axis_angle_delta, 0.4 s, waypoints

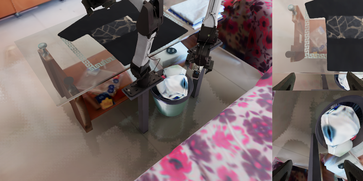R -91 -66 427, 11 -4 -99, 84 54 7, 92. L 274 272 747, 47 -1 -88, 1 -100 2, 92. Camera -642 733 1339, 53 -38 -76, -61 -79 -3

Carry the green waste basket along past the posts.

right position: -0.5 -1.1 -0.8; rotation: 0.10 -0.45 0.89 3.1
